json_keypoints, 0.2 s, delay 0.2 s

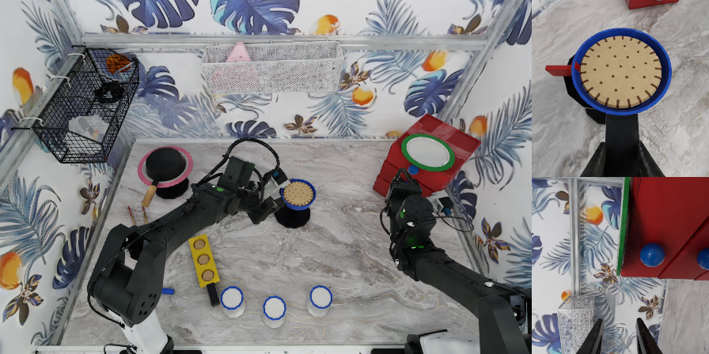R 401 -306 228, 97 -25 -3, -5 -7 -100, 30. L 370 29 139, 33 -64 -69, -88 -47 1, 28. Camera -116 58 874, 62 -1 -78, -1 -100 1
{"right": {"points": [284.7, -276.2, 231.6, 402.1, -304.4, 253.0, 399.7, -307.8, 203.1]}, "left": {"points": [329.7, 105.7, 221.8, 348.7, 17.6, 139.1, 390.7, 40.3, 138.4]}}

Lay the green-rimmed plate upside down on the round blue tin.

{"right": {"points": [281.9, -291.6, 227.8, 390.9, -341.3, 254.1, 391.1, -341.9, 203.4]}, "left": {"points": [329.4, 106.4, 222.1, 361.7, 26.5, 138.0, 379.1, 36.3, 137.7]}}
